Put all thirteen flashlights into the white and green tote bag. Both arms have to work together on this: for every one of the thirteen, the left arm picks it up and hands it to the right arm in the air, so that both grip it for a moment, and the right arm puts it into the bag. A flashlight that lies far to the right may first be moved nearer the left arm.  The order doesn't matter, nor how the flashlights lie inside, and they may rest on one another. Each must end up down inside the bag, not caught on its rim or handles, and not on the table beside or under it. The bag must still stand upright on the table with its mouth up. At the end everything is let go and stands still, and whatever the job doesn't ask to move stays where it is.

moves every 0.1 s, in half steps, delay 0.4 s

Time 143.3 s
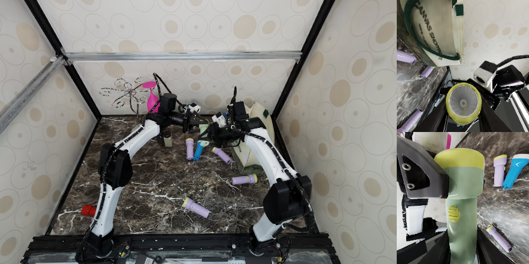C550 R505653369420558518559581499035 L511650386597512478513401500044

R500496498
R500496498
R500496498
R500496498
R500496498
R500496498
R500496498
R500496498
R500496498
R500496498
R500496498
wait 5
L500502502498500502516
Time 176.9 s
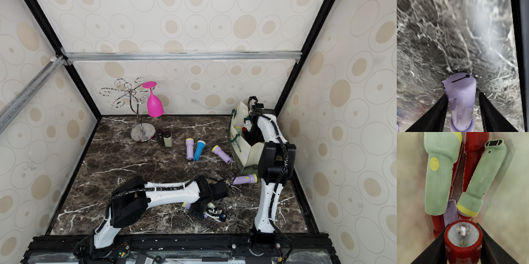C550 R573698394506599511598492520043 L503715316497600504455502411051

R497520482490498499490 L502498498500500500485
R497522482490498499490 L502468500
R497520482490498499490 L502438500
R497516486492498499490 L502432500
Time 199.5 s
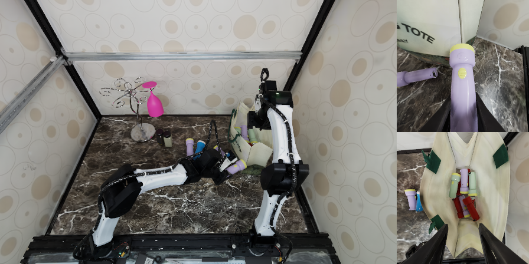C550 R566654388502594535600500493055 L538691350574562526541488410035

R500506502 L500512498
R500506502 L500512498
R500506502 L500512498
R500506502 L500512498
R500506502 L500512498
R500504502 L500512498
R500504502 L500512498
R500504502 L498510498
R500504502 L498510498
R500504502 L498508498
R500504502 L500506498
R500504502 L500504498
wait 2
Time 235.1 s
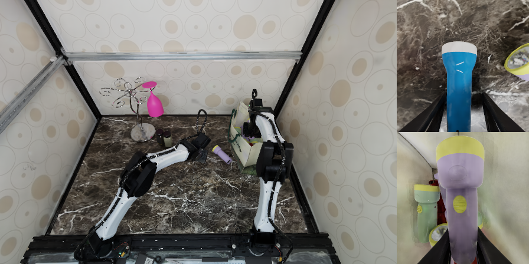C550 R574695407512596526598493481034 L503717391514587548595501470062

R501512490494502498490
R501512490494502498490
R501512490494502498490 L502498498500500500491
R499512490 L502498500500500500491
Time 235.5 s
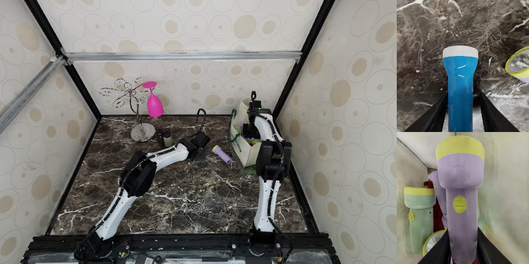C550 R574698408513596526598492480034 L503717392515587548595501470055

R499512490 L502498500500500500495
R501508490
R499506492
R499506492
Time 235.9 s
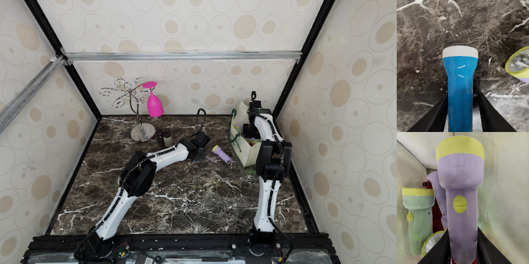C550 R575698408514596526597491479034 L503717392515587548595501469049

R499506492496500500514 L500498500500500500472
R499504492496500500511 L500498500500500500472
R500504494498500500508 L502498500500500500486
R498502496 L500498500500500500486
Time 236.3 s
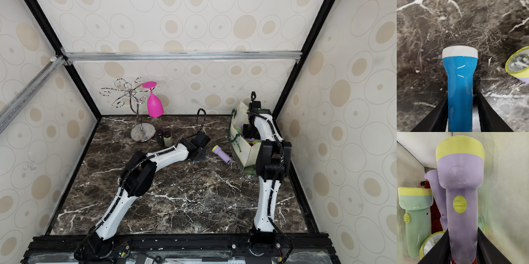C550 R575699407515596525597490479034 L503717392515587548595501469046

R498502496 L500498500500500500486
R498502496
R498502496 L497470492
R500502496 L495440484
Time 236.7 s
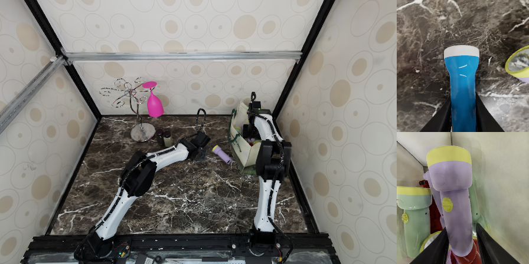C550 R575699407515596524597490479045 L503717392515587548595501469033

L495436484
R493476484500496502500 L492398476503496488490
R486448475502494504500 L498360472506494474490
R481422463502492506500 L506352474509494461490
R477396453505490508500 L513362479511492455490
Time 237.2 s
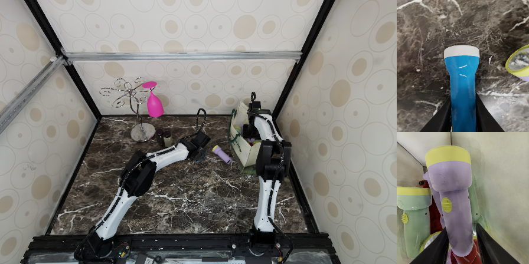C550 R575700407515596525597490479045 L503716391514588546595502469033

R475384456507488508500 L515396485511492457490
R473376464513486507500 L517424487507492457490
R472376470515484507500 L517434489507492455490
R470376476517484509500 L519426491507494453490
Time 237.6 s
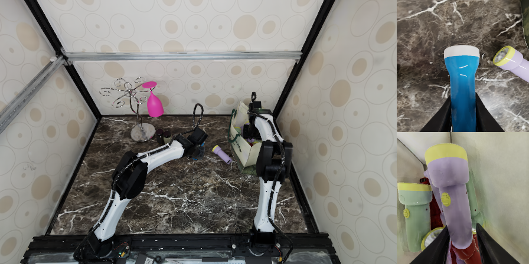C550 R575697404515596523597490479045 L501704387520587546595494471033

R470370478521486509500 L522408496511494451490
R470368474521486509500 L522396502513492449490
R472374474521486507500 L520398503514492449490
R475396482519488507500 L514414505513494459490
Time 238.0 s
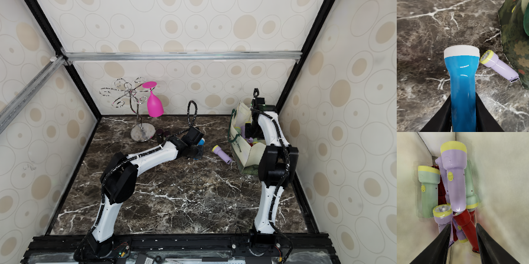C550 R573686397512597521598492483045 L502698382531584546594480474033

R477408484516488505500 L514422503511496463490
R479418485516490505500 L512426505510496467490
R479418487516490505500 L508430501510496469490
R481418489518490505500 L508428501510496471490
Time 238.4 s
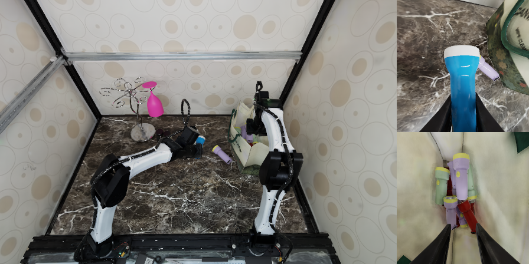C550 R570673393508596525599495486045 L504692381543577547590464477033

R483420491518490505500 L506428504512496473490
R483426493518490505500 L506430506512498473490
R483428493518492505500 L504432504512498475490
R483430493518492505500 L504434504510498477490
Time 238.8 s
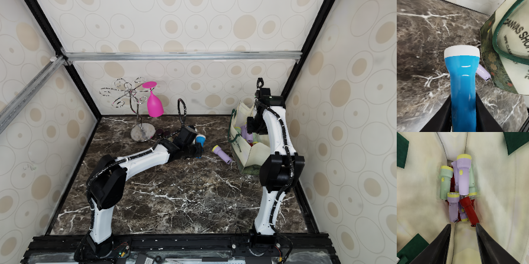C550 R569668390507597525599496488045 L505689380549573548587456479033

R483430493520492505500 L504434504512498477490
R484432495520492505500 L504436504512498477490
R484436497520492503500 L502438504513498481490
R486440501520492503500 L502440506513498483490
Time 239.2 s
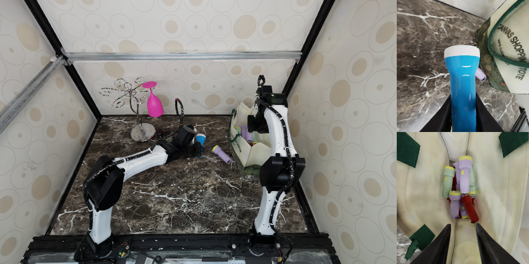C550 R568664389505596526599497490045 L506688380553570548585451479033

R486444503518494503500 L500442506511498483490
R488444503518494503500 L500442506511498485490
R488446505520494503500 L500442504511498485490
R488452505518494503500 L500446506511498487490
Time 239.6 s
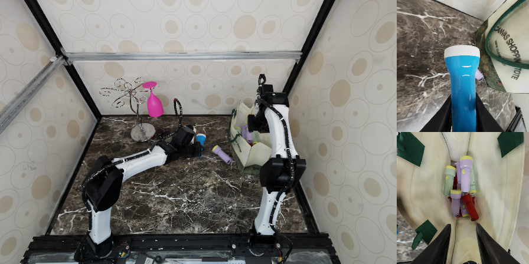C550 R568662388505596526600498490045 L506687379554569548583448480033

R490458505516494503500 L502462504509500489490
R494466506514496503500 L502486504504500496490
R496482506508498501500 L502508500
R498494506 L500516498
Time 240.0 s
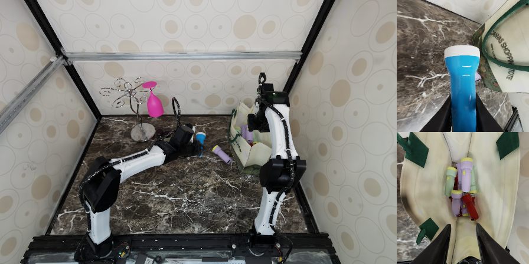C550 R567660388504596528600498491045 L506682380557566550581446479033

R500502506 L500516498
R500504506 L500514498
R502508504 L500514498
R502508504 L500514498
